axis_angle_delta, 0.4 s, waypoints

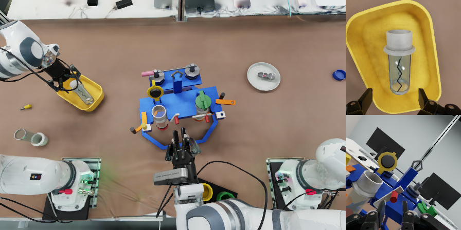R 138 20 313, 99 11 -7, 13 -78 62, 29. L 427 546 122, -18 -16 -97, 68 -73 0, 72. Camera -14 30 934, 33 2 -94, 0 -100 -2

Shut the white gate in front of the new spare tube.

right position: 3.3 0.9 -0.2; rotation: 0.02 -0.96 -0.28 0.3; gripper: 2.9
left position: 0.0 0.0 0.0; rotation: -0.41 0.91 -0.02 0.1; gripper: 7.2
